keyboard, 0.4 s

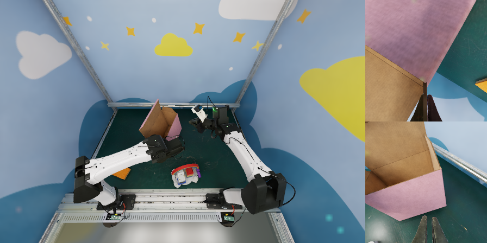R 61 522 422, -77 43 47, 54 5 84, 5. L -156 572 311, -39 62 68, -20 66 -72, 3. Camera 800, 1 78 63, 100 -2 0

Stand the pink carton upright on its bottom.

L> x3
